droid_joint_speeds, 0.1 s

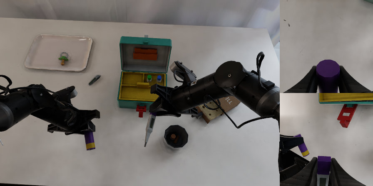R joints 19 90 -60 49 54 3, 251 -27 179, 0 66 -75, -7 -75 -66, 17. L joints -13 82 -37 -34 47 2, 218 180 87, 4 -38 -92, 17 -91 38, 26. Camera 6 10 693, 50 2 -87, 5 -100 1

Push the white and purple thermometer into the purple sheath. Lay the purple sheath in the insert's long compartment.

[0.00, 0.00, 0.00, 0.00, 0.00, 0.00, 1.00, 0.08, 0.00, 0.03, -0.22, 0.05, -0.46, 1.00]
